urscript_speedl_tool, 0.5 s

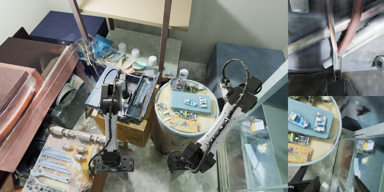R 373 698 385, 20 89 42, 97 -24 6, 47. L -124 1067 627, 16 98 9, 27 -13 95, 25. Camera 1135, -1 85 53, 100 1 0

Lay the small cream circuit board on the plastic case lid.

speedl(in_tool([0.000, 0.000, 0.000, 0.00, 0.00, 0.00]), a=5) # right
rq_move(124) # right
speedl(in_tool([0.019, -0.039, -0.062, 0.03, 0.17, 0.60]), a=5) # left
rq_move(187) # left
